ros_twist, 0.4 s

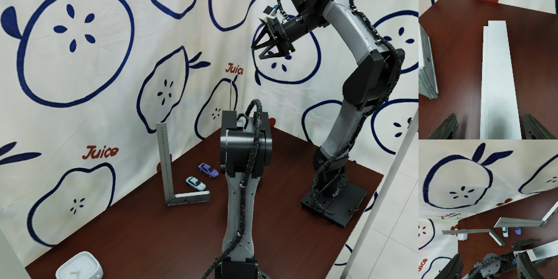R 294 -233 391, 64 50 -58, -6 -72 -69, 55. L 247 -157 46, 28 -78 -56, -94 -35 1, 67. Camera -190 532 743, 53 -60 -60, -75 -66 0

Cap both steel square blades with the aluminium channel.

right_twist: {linear: {x: 0.000, y: 0.000, z: 0.000}, angular: {x: -0.01, y: 0.00, z: 0.00}}
right_gripper: {position: 0.056}
left_twist: {linear: {x: -0.018, y: -0.009, z: -0.020}, angular: {x: 0.00, y: 0.00, z: 0.00}}
left_gripper: {position: 0.068}
